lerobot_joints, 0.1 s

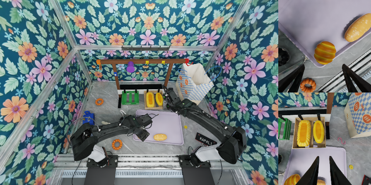R joints 37 81 70 -45 22 30, 329 -140 204, 64 1 -77, 0 -100 -1, 27. L joints -60 84 57 -47 -3 -15, 164 54 93, 18 -18 -97, -71 -71 0, 89. Camera -127 72 901, 63 -1 -78, 0 -100 1
{"right_j1.pos": 36.5, "right_j2.pos": 81.1, "right_j3.pos": 70.4, "right_j4.pos": -44.7, "right_j5.pos": 22.1, "right_j6.pos": 30.4, "right_grip.pos": 30, "left_j1.pos": -59.6, "left_j2.pos": 83.7, "left_j3.pos": 57.4, "left_j4.pos": -47.4, "left_j5.pos": -2.8, "left_j6.pos": -15.0, "left_grip.pos": 96}

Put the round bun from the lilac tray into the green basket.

{"right_j1.pos": 31.6, "right_j2.pos": 72.2, "right_j3.pos": 66.8, "right_j4.pos": -50.2, "right_j5.pos": 18.1, "right_j6.pos": 25.5, "right_grip.pos": 30, "left_j1.pos": -59.8, "left_j2.pos": 84.1, "left_j3.pos": 58.4, "left_j4.pos": -48.1, "left_j5.pos": -2.4, "left_j6.pos": -14.8, "left_grip.pos": 97}
